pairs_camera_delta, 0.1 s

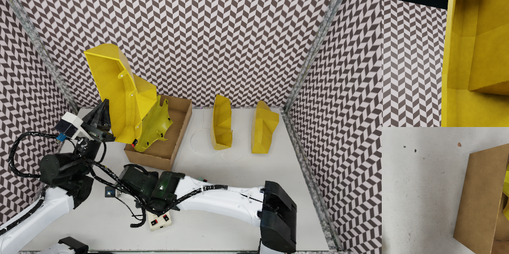R -160 191 723, -39 9 92, 1 -99 10, 27. L -224 -62 575, 39 -92 -6, 90 39 -21, 3. Camera 870, 0 -64 -77

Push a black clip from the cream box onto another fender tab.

R: position x=+4 y=+30 z=+17 rotation rx=-14.1 ry=+8.2 rz=+3.0 grip=+1 | L: position x=+0 y=+0 z=+0 grip=-3
